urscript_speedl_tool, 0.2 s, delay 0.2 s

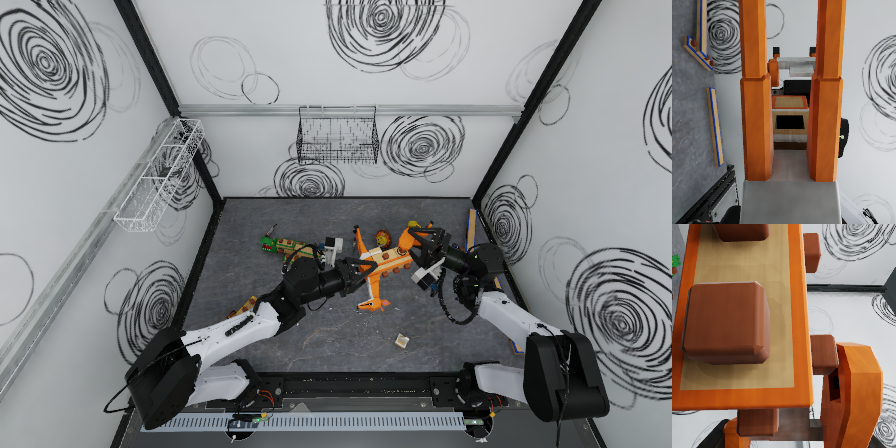R 200 593 438, -89 -12 44, 9 -99 -10, 62. L 92 606 356, 93 3 37, 7 -99 -11, 32. Camera 886, 0 77 64, 100 -1 0

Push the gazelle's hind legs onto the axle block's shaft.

speedl(in_tool([0.000, 0.000, 0.000, 0.00, 0.00, 0.00]), a=5) # right
rq_move(120) # right
speedl(in_tool([-0.001, 0.003, 0.003, 0.00, 0.00, 0.00]), a=5) # left
rq_move(206) # left
